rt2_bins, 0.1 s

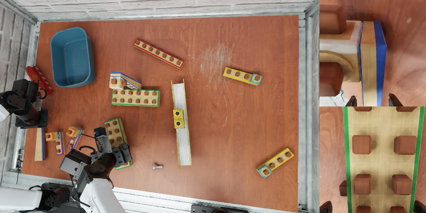R 198 94 31, 24 11 -96, 35 -94 -2, 93. L 272 443 35, -33 43 -84, 11 -87 -49, 35. Camera 318 -181 696, 9 17 -98, 7 -98 -17

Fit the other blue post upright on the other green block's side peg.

0 128 128 128 128 128 128 0 128 128 128 128 128 128 163
